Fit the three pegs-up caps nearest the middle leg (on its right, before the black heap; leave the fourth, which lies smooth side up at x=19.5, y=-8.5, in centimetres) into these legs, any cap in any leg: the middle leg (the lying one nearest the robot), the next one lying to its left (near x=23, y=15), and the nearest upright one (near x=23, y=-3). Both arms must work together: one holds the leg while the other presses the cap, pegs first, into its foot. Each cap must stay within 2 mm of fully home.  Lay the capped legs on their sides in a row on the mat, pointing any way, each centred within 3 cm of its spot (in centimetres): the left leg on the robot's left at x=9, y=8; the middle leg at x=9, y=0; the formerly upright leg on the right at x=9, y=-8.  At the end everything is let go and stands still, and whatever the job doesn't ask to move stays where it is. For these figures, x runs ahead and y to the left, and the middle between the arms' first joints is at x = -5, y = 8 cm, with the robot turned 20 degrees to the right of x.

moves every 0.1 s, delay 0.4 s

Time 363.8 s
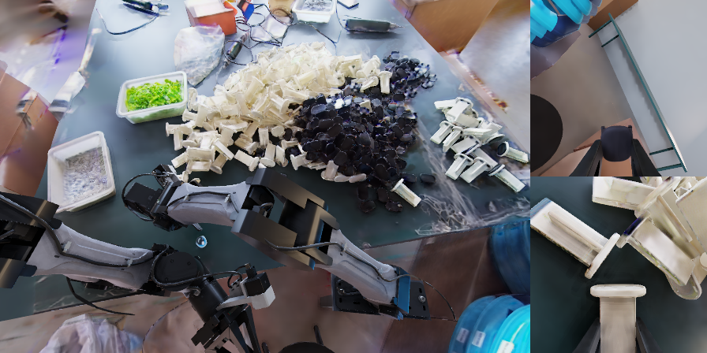C561 R444655325495575566578461549030 L490623228567510426467416458027

R505479498
R517472496498495500490
R528464494497491500490
R528463494497491500490
R531460498497487500490
R531456502498483503490
R526457503500484504490
R524454505501482507490
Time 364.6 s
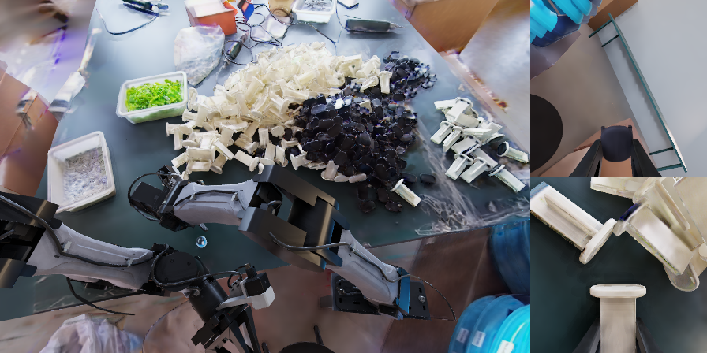C561 R448655322494578563575463554029 L490623228567510426467416458027

R521454506501479509490
R517459503502481508490
R519457506503480509490
R520457506503478510490
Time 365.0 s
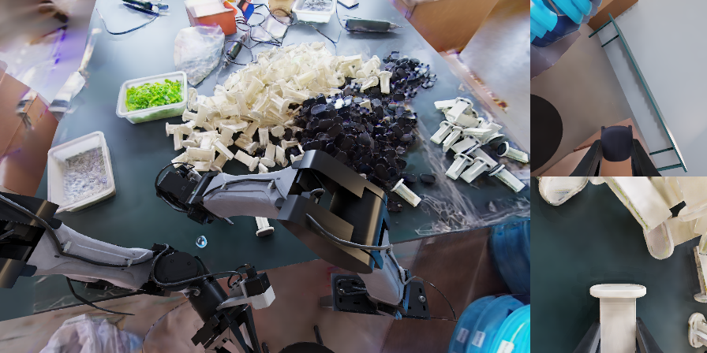C561 R461652321490584554567465566029 L490623228567510426467416458027

R518462503503480508490
R521459506504479509490 L494500512499497500500
R522460504504476509490 L488499525497494500500
R517465501504479508490 L487501523497495501500
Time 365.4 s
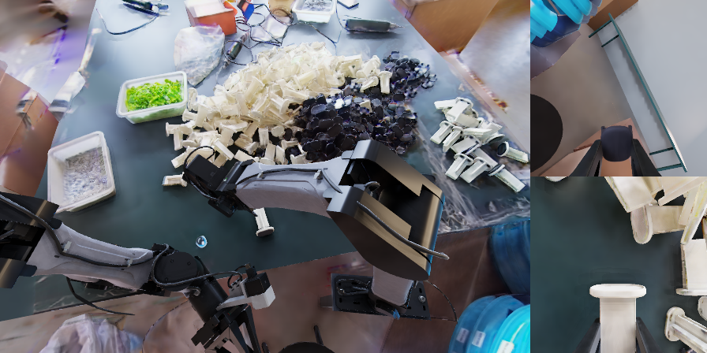C561 R471649321480587546557472577029 L490623228567510426467416458027

R514465503505480508490 L485502529496493502500
R511468500505480507490 L483501532496493502500
R516470497504478506490 L480501541495491502500
R513471498505483505490 L484501529495494501500
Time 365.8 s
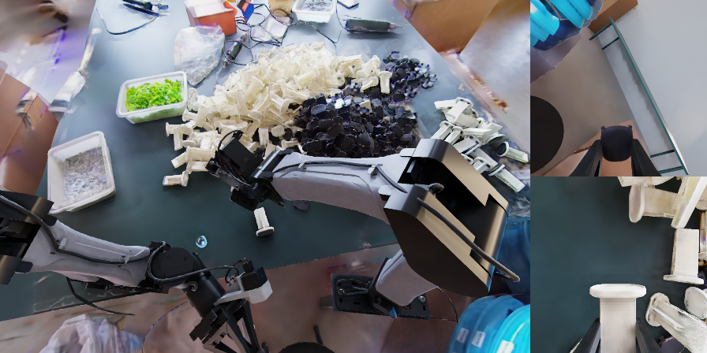C561 R481645322471588537544478587029 L489622232569509429467416457027

R513472497504483505490 L485502527495495502500
R514475494503481504490 L485502530495494502500
R517475493502479504490 L483503540494492503500
R515475494504484504490 L485502527495495502500
